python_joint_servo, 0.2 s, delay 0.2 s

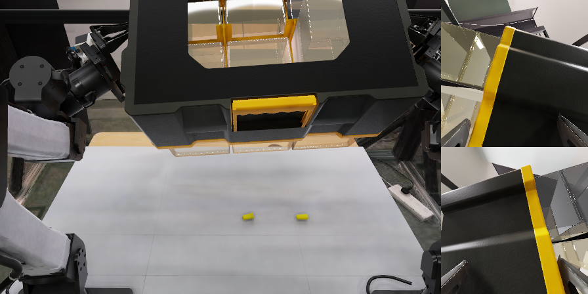R joints -7 71 29 86 -52 113, 297 -208 368, 53 73 43, 44 19 -88, 92. L joints 5 70 28 79 55 -110, 301 196 342, 54 -77 35, -36 16 92, 92. Camera -259 55 553, 79 0 -61, 1 -100 0
right.servo_j([-0.116, 1.246, 0.503, 1.501, -0.902, 1.976])
right.gripper.move(0.092)
left.servo_j([0.087, 1.230, 0.480, 1.383, 0.954, -1.912])
left.gripper.move(0.092)

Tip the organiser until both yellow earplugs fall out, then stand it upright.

right.servo_j([-0.078, 1.236, 0.553, 1.538, -0.946, 1.957])
left.servo_j([0.051, 1.216, 0.526, 1.422, 0.978, -1.887])
